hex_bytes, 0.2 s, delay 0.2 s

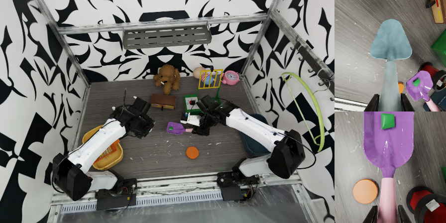R 122 782 411, -42 90 12, 21 -3 98, 23. L -102 750 402, 26 91 31, 62 -41 67, 23. Camera 940, -2 83 56, 100 2 0

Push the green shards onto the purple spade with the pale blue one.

6E482F7567AE7FF82EFFF7AE7D37E68229028D3FFF
